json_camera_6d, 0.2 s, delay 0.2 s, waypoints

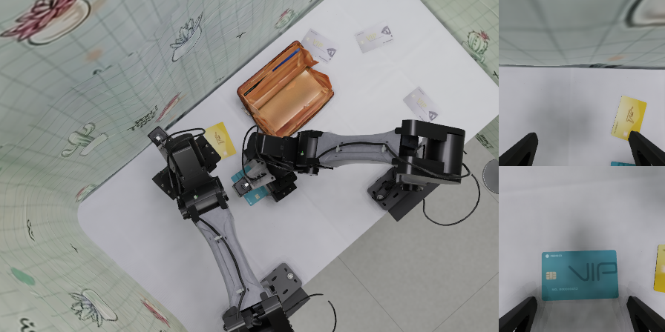R 22 29 1255, -43 33 84, -55 -84 5, 92. L -151 -14 1160, -33 -29 90, 75 -66 6, 91. Camera 1280, 0 -9 -100
{"right": {"position": [0.022, 0.029, 1.255], "rotation": [-0.719, 0.440, -0.537, -0.548, -0.835, 0.049], "gripper": 0.092}, "left": {"position": [-0.151, -0.014, 1.160], "rotation": [-0.578, -0.688, -0.439, 0.746, -0.664, 0.057], "gripper": 0.091}}

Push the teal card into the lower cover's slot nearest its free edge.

{"right": {"position": [0.022, 0.036, 1.257], "rotation": [-0.702, 0.449, -0.553, -0.567, -0.822, 0.052], "gripper": 0.092}, "left": {"position": [-0.151, -0.013, 1.160], "rotation": [-0.581, -0.689, -0.434, 0.744, -0.665, 0.060], "gripper": 0.092}}
